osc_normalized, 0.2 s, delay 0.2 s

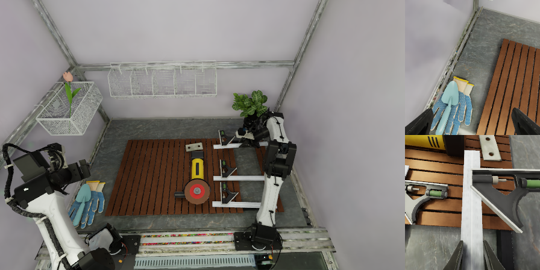R 438 -287 108, 2 70 -72, 100 5 8, 25. L 217 426 270, 66 23 -72, 34 -94 0, 94. Camera -123 -64 883, 63 -2 -77, -3 -100 0

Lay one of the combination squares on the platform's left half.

[0.000, 0.000, 0.007, 0.000, 0.000, 0.000, 0.70, 0.000, 0.000, 0.000, 0.000, 0.000, 0.000, -1.00]
